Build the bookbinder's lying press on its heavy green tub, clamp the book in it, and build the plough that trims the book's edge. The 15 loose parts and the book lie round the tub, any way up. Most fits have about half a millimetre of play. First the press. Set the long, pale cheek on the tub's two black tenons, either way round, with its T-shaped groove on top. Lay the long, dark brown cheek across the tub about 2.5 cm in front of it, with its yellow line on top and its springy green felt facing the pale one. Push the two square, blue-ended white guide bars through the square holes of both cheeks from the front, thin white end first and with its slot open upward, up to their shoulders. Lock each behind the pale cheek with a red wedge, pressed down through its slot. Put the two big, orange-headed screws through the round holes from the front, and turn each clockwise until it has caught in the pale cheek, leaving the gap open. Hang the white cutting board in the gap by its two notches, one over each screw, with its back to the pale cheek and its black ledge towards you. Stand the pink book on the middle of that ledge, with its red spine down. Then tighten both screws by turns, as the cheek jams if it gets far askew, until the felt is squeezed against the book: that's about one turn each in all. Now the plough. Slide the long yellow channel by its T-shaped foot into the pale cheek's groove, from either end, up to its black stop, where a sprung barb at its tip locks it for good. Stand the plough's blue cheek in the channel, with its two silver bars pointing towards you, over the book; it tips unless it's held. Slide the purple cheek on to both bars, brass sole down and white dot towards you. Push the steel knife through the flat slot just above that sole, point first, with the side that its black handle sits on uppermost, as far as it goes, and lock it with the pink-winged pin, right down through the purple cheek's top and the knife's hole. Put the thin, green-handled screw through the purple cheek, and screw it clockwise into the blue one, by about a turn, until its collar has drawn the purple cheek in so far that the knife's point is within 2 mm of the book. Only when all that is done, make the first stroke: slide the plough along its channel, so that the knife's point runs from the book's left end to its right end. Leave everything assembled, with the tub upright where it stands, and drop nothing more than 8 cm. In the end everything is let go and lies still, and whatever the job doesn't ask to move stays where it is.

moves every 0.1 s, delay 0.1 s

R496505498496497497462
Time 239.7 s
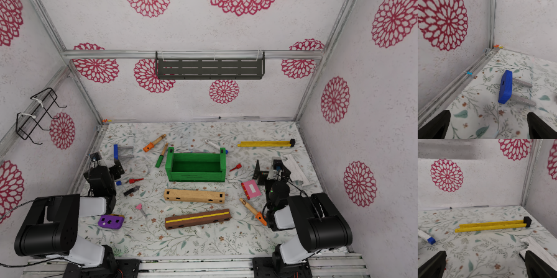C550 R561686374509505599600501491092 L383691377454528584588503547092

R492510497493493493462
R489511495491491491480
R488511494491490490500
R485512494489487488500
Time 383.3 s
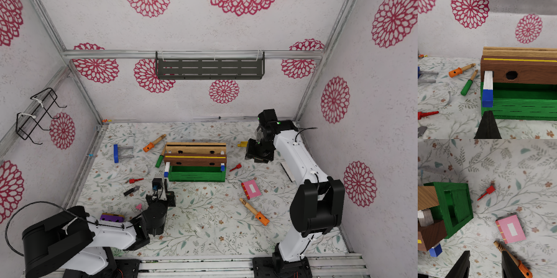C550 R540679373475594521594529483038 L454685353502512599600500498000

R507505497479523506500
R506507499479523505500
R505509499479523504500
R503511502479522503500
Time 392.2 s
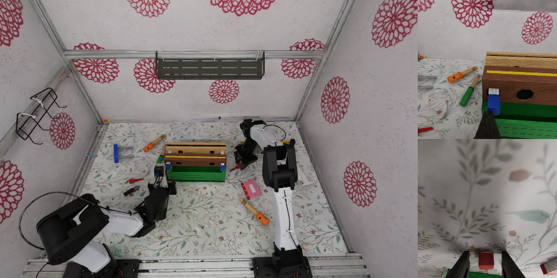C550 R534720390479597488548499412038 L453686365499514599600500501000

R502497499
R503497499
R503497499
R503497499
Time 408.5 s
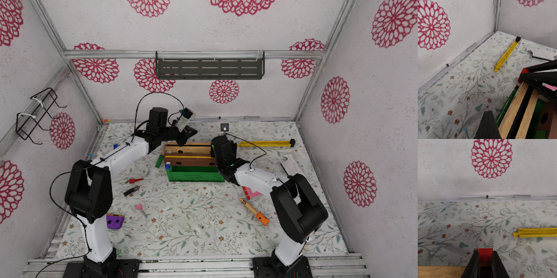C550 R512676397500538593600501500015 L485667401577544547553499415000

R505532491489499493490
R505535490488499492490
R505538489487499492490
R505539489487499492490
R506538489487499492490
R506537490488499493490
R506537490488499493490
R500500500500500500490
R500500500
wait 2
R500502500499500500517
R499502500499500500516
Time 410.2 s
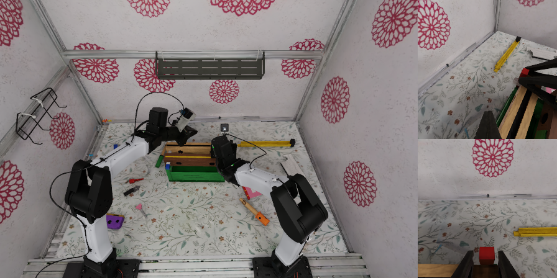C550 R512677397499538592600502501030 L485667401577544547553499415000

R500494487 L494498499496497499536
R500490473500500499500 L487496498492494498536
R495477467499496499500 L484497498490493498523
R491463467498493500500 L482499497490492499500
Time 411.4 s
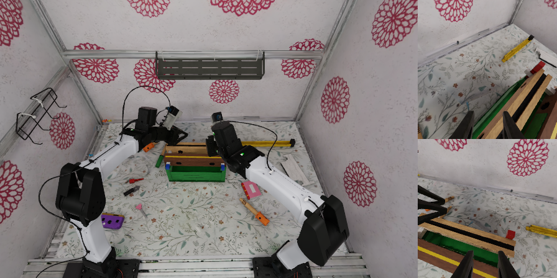C550 R502655382472554579595503531030 L470670401568553550568477430035

R471505494483473499500 L465507491479483496500
R470510499485475502500 L465508490478482495500
R470511503487477504500 L465508488477481495500
R473510505491481504500 L466510487477481495500
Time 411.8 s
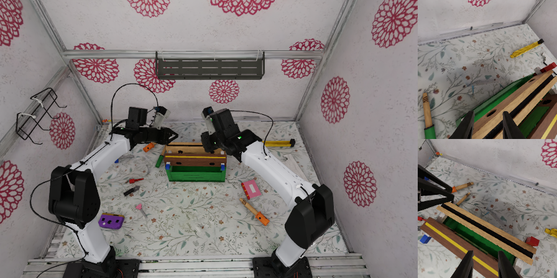C550 R494657383457566561586510550030 L459671400562560550577463448035

R477507506494484504500 L467512486477481494500
R481505506496487504500 L467512485477481494500
R484502507498488504500 L468512484477480494500
R485500510500490505500 L469512483477480494500
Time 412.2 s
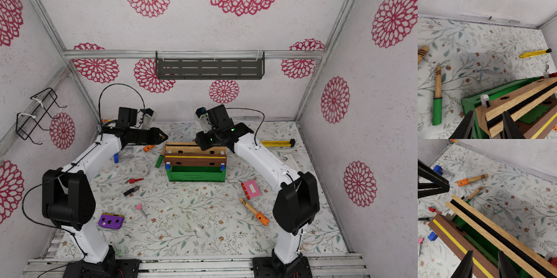C550 R487663386447570548578518559030 L448673397556566549582450473035

R486499512501491505500 L470512482478480494500
R486499513502491505500 L471512481478480494500
R486499515503492505500 L471513481478480494500
R489506511500493504500 L472513481478480494500
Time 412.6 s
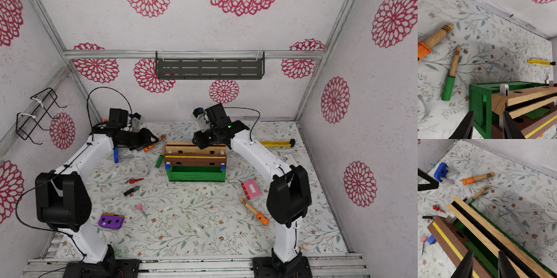C550 R484667389442570542574523563030 L438676394551572547582443500035

R491513507498495502500 L473514480478479494500
R494507505499496502500 L474514479478479494500
R495499504501497502500 L475514479478479494500
R497492503503497502500 L475513479479478493500
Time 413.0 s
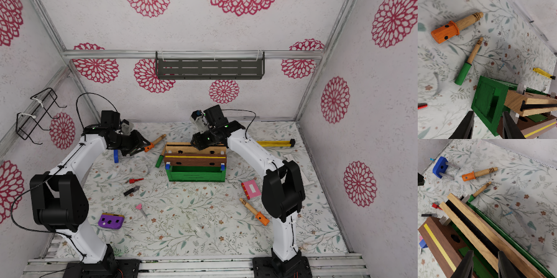C550 R482673390441572537572526564030 L429679390546577543576440527035

R497489503503497502500 L476514478479478493500
R497489503503497502500 L477515477478478494500
R497489503503498502500 L478516478478478494500
R499493503503498501500 L479519478477478494500
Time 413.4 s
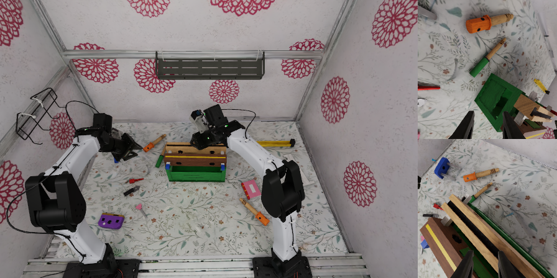C550 R481672390440571537571527565030 L421683386542582539563442552035

R500497501 L479522477477478494500
R500498501 L479524476476478494500
R499498501 L480525475476477493500
R499498501 L481524475476477493500
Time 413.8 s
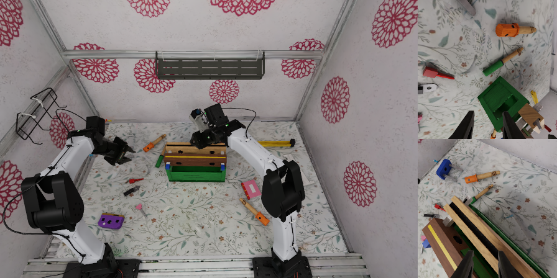C550 R481671391439570537570526566030 L414685382539585535546449572035

R499498501 L483526475476477493500
L484526475475477493500
L484528475475477493500
L485529475475477493500
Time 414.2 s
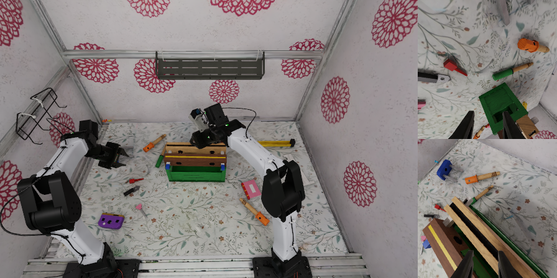C550 R481671391439570537570526567030 L407689377537588530525459587035

L486530474475477493500
L487530474475477494500
L488529475476478494500
L493525478479483495500
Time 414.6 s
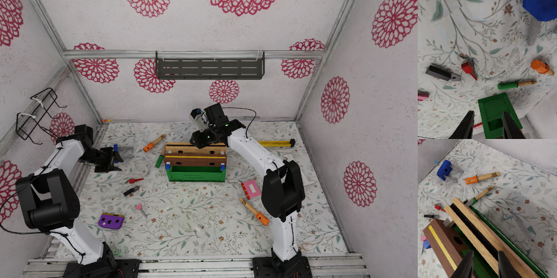C550 R481671391439570537570526567030 L402693373536590525503472596035

L495525481482485495500
L497524483484487496500
L497524484485488496500
L496522487486489496500
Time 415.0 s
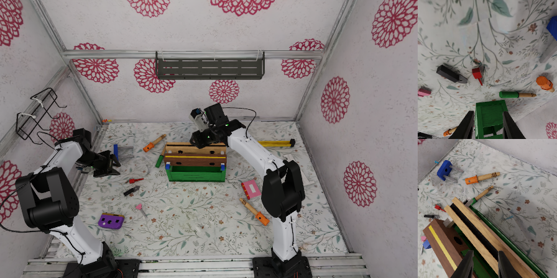C550 R481671391439570537570526567030 L399697370536591521489482598035

L498519489488492497500
L501519490489494496500
L504519490489495495500
L506521490489495494500
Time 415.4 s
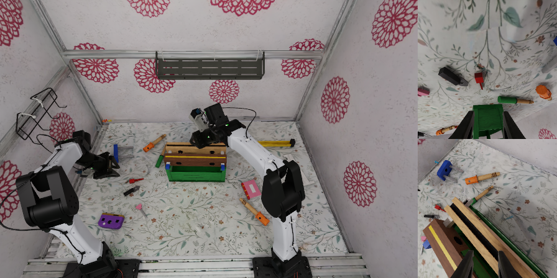C550 R481671391439570537570526567030 L398699370536591520481486597035

L506519489490496495500
L506516489491497495500
L505512490492498496500
L505511491493499496500
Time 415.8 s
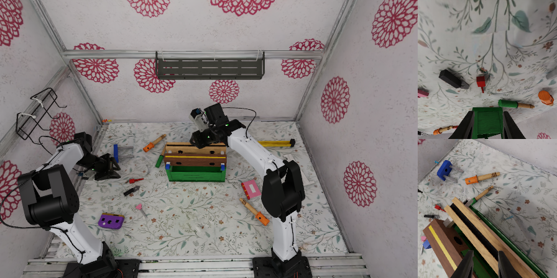C550 R481671391439570537570526567030 L398702370536591519479488597035

L505511491493499496500
L506511491492499496500
L505510491493499496500
L504506492494499497500
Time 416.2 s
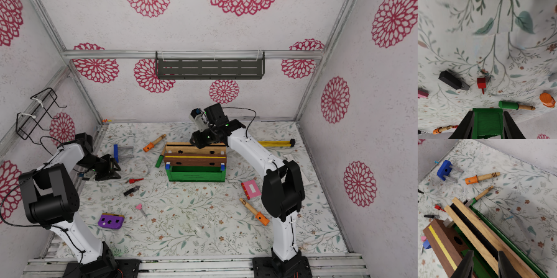C550 R481671391439570537570526567030 L398704369537591517478491597035

L503501494497500498500
L502499496
L501499498
hold
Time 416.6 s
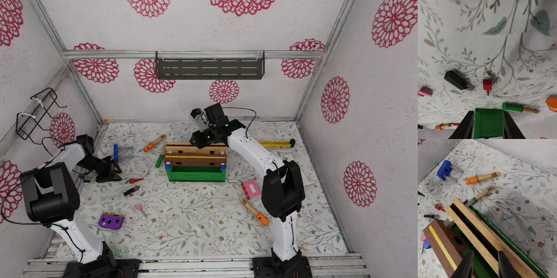C550 R481671391439570537570526567030 L399705368539591514477495597035

hold
hold
hold
L508510504499498502500
L515519508498497503500
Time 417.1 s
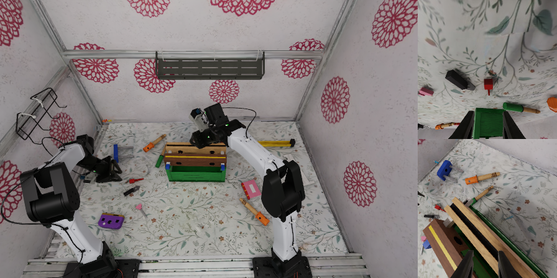C550 R481671391439570537570526567030 L400705367540591513477496597035

L516521509498496504500
L514523511500497504500
L507521510501497504500
L502518510502498503500
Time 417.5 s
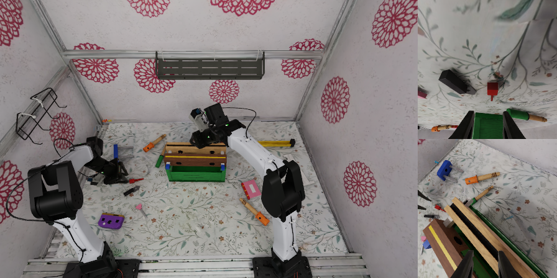C550 R481671391439570537570526567030 L405710367539591511475499597035

L501516509502499503500
L502515508502500503500
L503514506501501503500
L503510506501501503500
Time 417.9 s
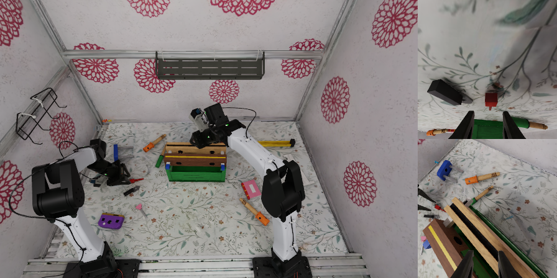C550 R481671391439570538570526567030 L406715368539591511474499596035

L502510505501500503500
L502510504501500503500
L502510503501500503500
L499509503
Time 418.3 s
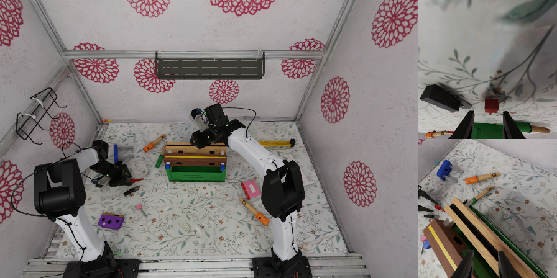C550 R481671391439570538570525567030 L407717369539591511474499596035

L496508503501499503500
L496507504
L496506504
L497505504
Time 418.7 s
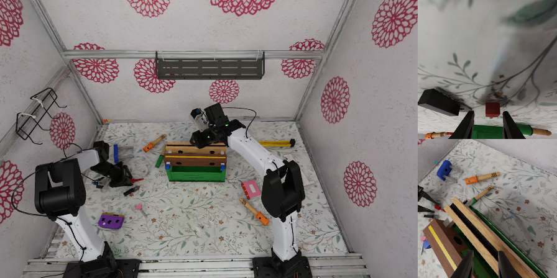C550 R481671391439570538570525567030 L407718368539592511473499596035

L497505503
L497505503
L497504503
L498504502
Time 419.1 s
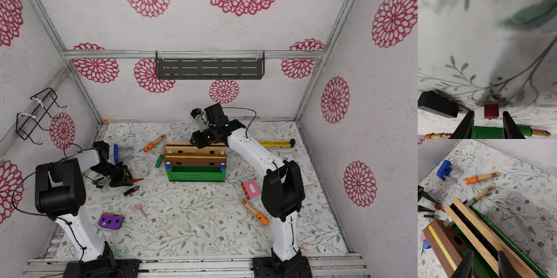C550 R481671391439570538570525567030 L407718369538592512473499596035

L498502502
hold
hold
hold
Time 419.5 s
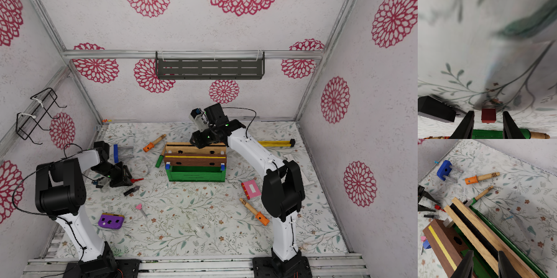C550 R481671391439570538570525567030 L406719369536592512473498596035

hold
hold
L501499500500500500464
L501499500500500500464
L501500500500500500485
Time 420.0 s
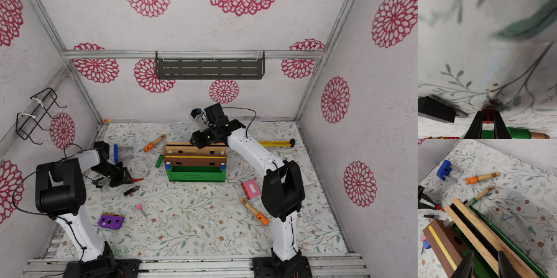C550 R481671391439570538570525567030 L406719369536592512473498596015

L501500500500501500485
L501500500500501500485
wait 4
L499481500501503501490
L498463500502505502490
L500452504506510506490
L503446507511514509490
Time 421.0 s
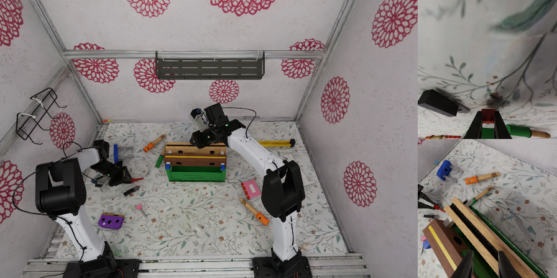C550 R481671391439570538570525567030 L406716369536593511475499597015

L507450507514518511490
L507456506515519512490
L506463509516519513490
L504464514518519514490
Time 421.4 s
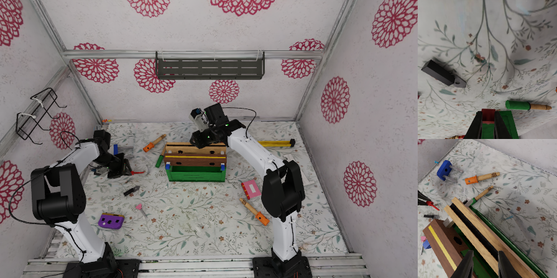C550 R481671391439570538570525567030 L409704372530594516492486599015

L505464516519520515490
L505463518520520515490
L506462518520520515490
L505462519521520515490
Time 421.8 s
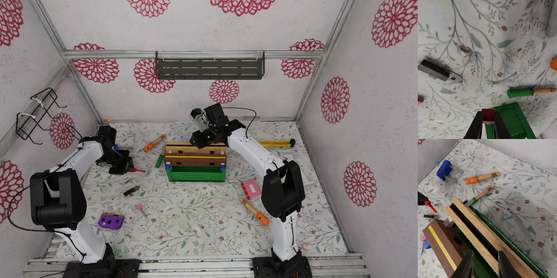C550 R481671391439570538570525567030 L413699374522595521514476596015

L506461520521519516490
L506460520522519516490
L507459521522519516490
L507458522522519516490
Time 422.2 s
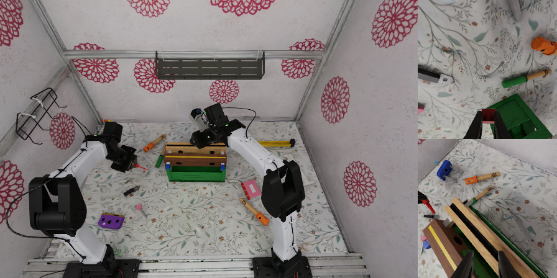C550 R481671391439570538570525567030 L417693376515595529537467587015

L508458523522518516490
L509457524523518516490
L510455524524518516490
L510452525524518516490
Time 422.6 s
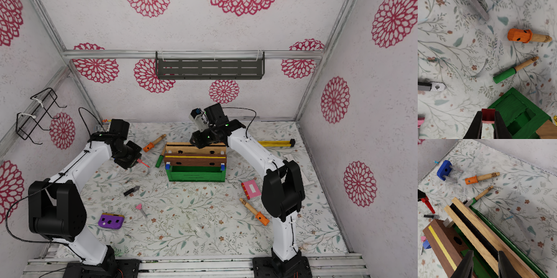C550 R481671391439570538570525567030 L421688379509592538557464573015

L512451526524517516490
L513450526525517516490
L514448526525517516490
L515446526526516516490
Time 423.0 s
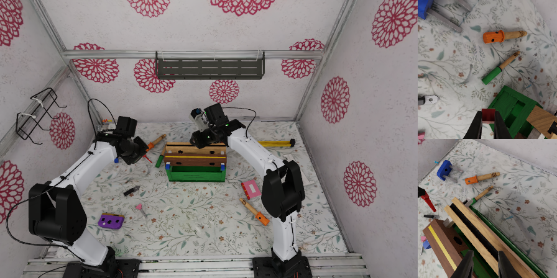C550 R481671391439570538570525567030 L427682383505587549575465556015

L516444526526515516490
L517442526527515516490
L519443526526515516490
L520444526526514516490
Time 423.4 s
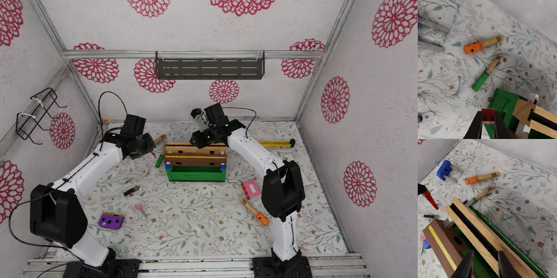C550 R481671391439570538570525567030 L434676388502580559589471536015

L522445526526514516490
L524448526526513516490
L525449525526512516490
L526449525526511516490
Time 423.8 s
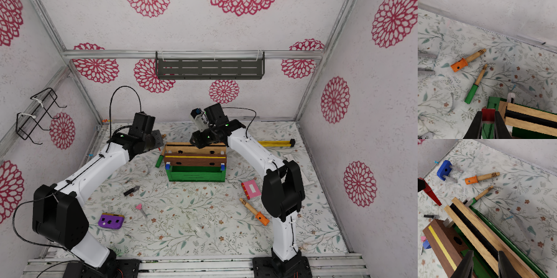C550 R481671391439570538570525567030 L442668392501571571597482516015

L525459522524510514490
L521469520520508512490
L516477517517506509490
L509482514514503506490
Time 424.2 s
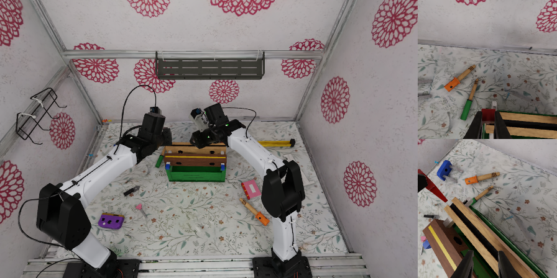C550 R481671391439570538570525567030 L451662395502560580600495501015

L505487511511501503490
L504490509510500501490
L504493508509500500490
L505494507508500500490
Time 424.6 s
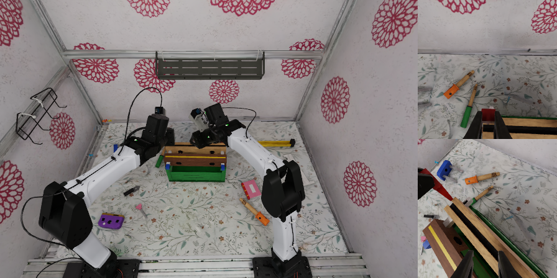C550 R481671391439570538570525567030 L453662396502556583600499498015

L505494507508500500490
L505493507509500499490
L503491507508500499490
L502491506507500499490
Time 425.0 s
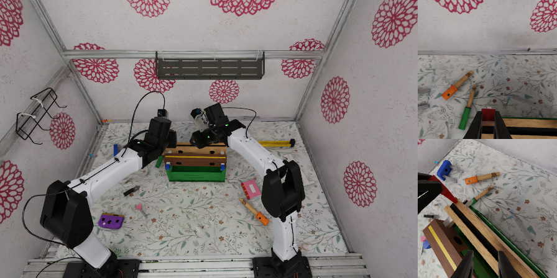C550 R481671391439570538570525567030 L455664397502555584600501497015

L501491505506500499490
L501491505506500499490
L501491505505500499490
L501491505505500498490
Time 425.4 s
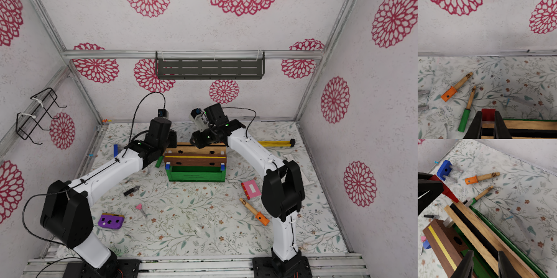C550 R481671391439570538570525567030 L455664397502554584600501497015

L500491504505499498490
L500492504504499499490
L499492503503499499490
L500493502
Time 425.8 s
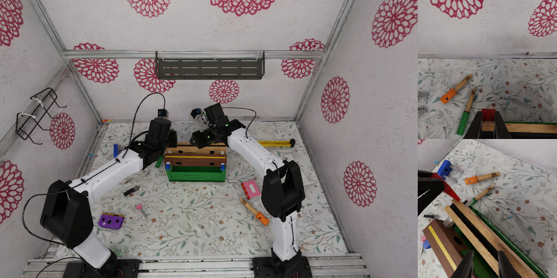C550 R481671391439570538570525567030 L455664398502552586600500497015

L500495501
L500496500
L500496500
L500497500
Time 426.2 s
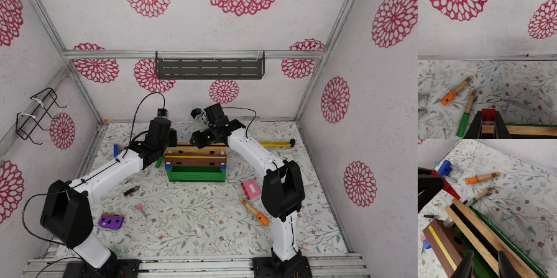C550 R481671391439570538570525567030 L455663398502550586600500498015

L500497500
L500497500
L500497500
L500497500
L500497500
L500497500
L500497500
L500497500
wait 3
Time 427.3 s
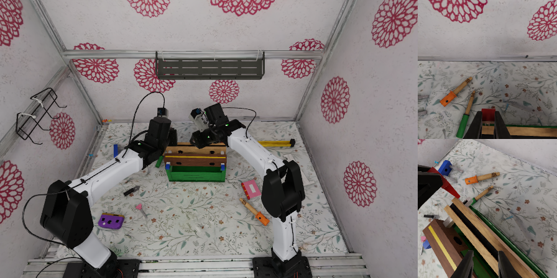C550 R481671391439570538570525567030 L455662399502550587600500498015

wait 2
L500503499500500499490
L501506500500500497490
L501509500499500497490
L502512500499500497490
L502512500499501497490
L502514499
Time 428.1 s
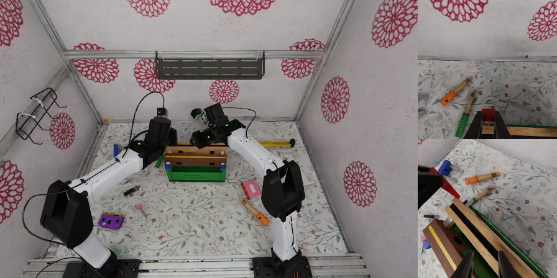C550 R481671391439570538570525567030 L455662398502550587600499498015

L503515499
L502516498499501500490
L500516499499501501490
L500514499
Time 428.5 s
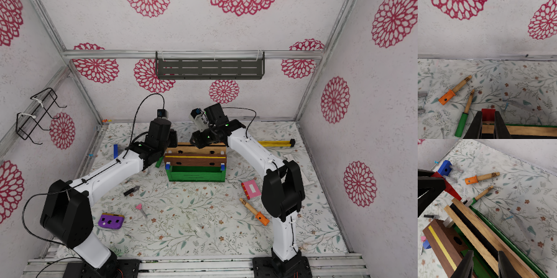C550 R481671391439570538570525567030 L455664398502550586600499498015

L500512500
L500512500
L500512499
L500512499
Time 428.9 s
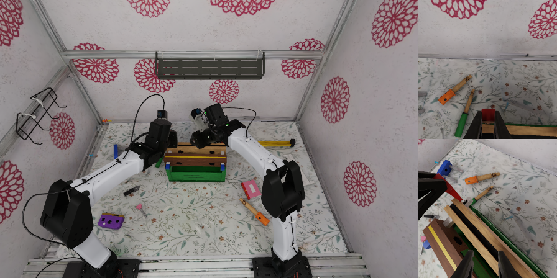C550 R481671391439570538570525567030 L455665398502550586600499498015

L500512500
L500510500
L500508500
L501506500
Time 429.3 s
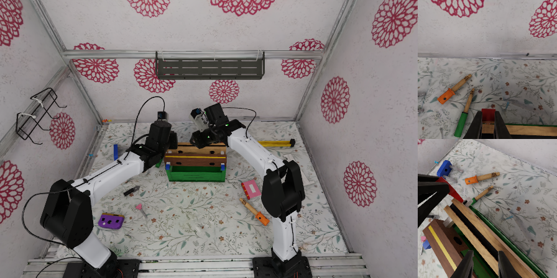C550 R481671391439570538570525567030 L455666398502550586600499498015

L501505500
L501504500
L501504500
L501504500
L501504500
L501504500
L500502500
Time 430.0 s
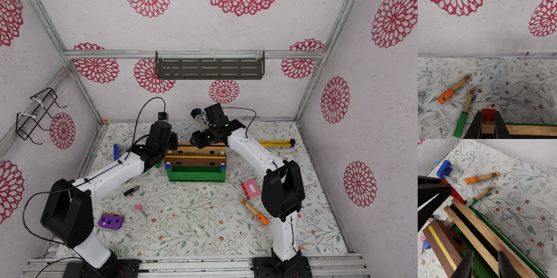C550 R481671391439570538570525567030 L455667398503551586600499498015

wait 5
L499501499
hold
hold
hold
hold
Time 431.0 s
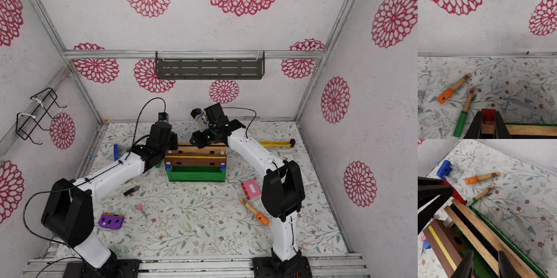C550 R481671391439570538570525567030 L455668398503551586600499497015

hold
hold
hold
L499500500
hold
L499501500
hold
hold
L499501500
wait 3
L499501500
hold
L499502500
hold
hold
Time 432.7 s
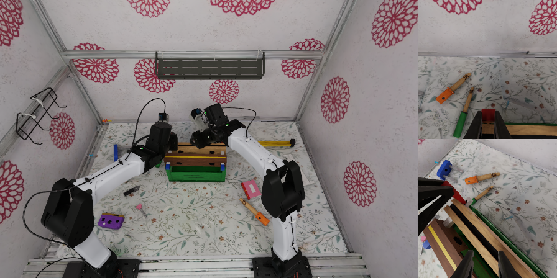C550 R481671391439570538570525567030 L455669398503551586600499497015

hold
L499501500
L500502500
L500502500
L501503500
L502504499
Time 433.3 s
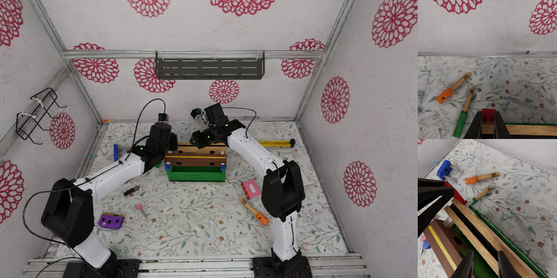C550 R481671391439570538570525567030 L455669398503551586600499497015

L501505499
L500505500
L499504500
L500503500
